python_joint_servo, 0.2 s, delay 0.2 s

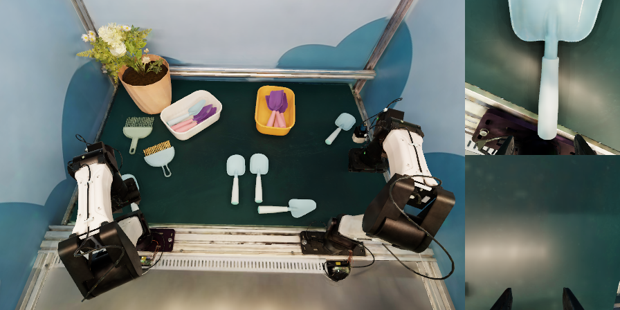R joints -21 74 57 -64 -1 -22, 219 -396 118, 14 -6 -99, -1 -100 6, 43. L joints 26 52 37 -77 0 -6, 90 351 73, -4 0 -100, 52 -85 -2, 48. Camera -189 27 820, 54 -1 -84, 2 -100 2
right.servo_j([-0.370, 1.288, 0.997, -1.110, -0.013, -0.379])
right.gripper.move(0.043)
left.servo_j([0.461, 0.904, 0.650, -1.342, 0.004, -0.113])
left.gripper.move(0.048)

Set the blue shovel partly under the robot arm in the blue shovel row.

right.gripper.move(0.044)
left.servo_j([0.472, 0.888, 0.624, -1.307, 0.012, -0.084])
left.gripper.move(0.050)
